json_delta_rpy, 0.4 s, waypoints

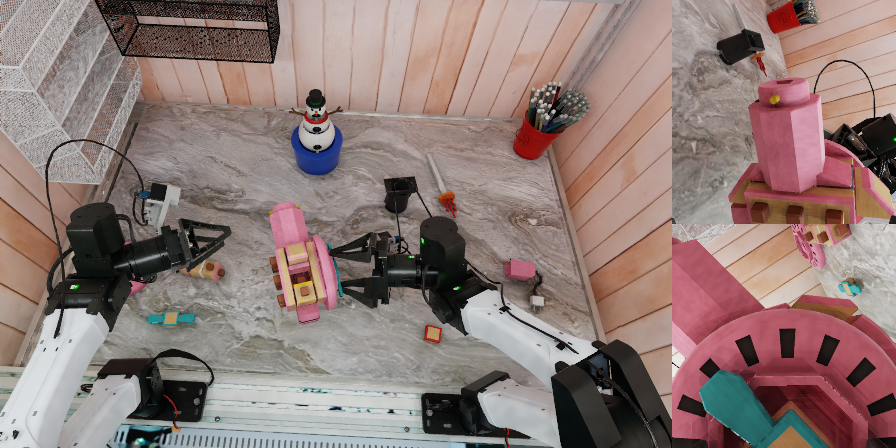R 206 -35 182, 5 98 -19, -51 -14 -85, 69. L 236 171 224, 46 -86 -22, -23 -36 90, 91. Camera -91 -30 853, 50 1 -86, 4 -100 2

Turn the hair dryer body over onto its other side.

{"right": {"position": {"x": -0.9, "y": 0.3, "z": 30.8}, "rotation": {"roll": 4.2, "pitch": -6.2, "yaw": 1.7}, "grip": 0.62}, "left": {"position": {"x": 1.7, "y": -28.4, "z": 27.0}, "rotation": {"roll": -10.8, "pitch": -4.8, "yaw": -0.7}}}
